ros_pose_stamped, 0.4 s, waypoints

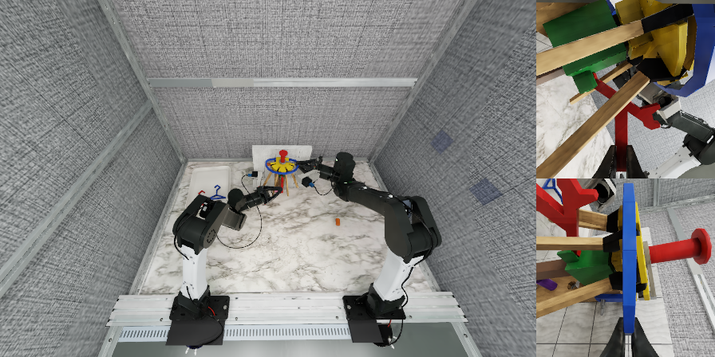R 486 -66 241, 50 86 -9, 19 -1 98, 7. L 387 17 188, 31 -94 16, -41 2 91, 10. Camera -57 67 796, 64 0 -77, 0 -100 0
right_pose: {position: {x: 0.4864, y: -0.0659, z: 0.2413}, orientation: {x: 0.250, y: 0.694, z: 0.665, w: 0.119}}
right_gripper: {position: 0.0066}
left_pose: {position: {x: 0.3874, y: 0.0174, z: 0.1880}, orientation: {x: 0.648, y: -0.022, z: 0.264, w: 0.714}}
left_gripper: {position: 0.0102}

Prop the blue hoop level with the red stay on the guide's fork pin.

right_pose: {position: {x: 0.4865, y: -0.0663, z: 0.2413}, orientation: {x: 0.250, y: 0.694, z: 0.665, w: 0.120}}
right_gripper: {position: 0.0000}
left_pose: {position: {x: 0.3877, y: 0.0162, z: 0.1993}, orientation: {x: 0.669, y: 0.034, z: 0.204, w: 0.714}}
left_gripper: {position: 0.0000}
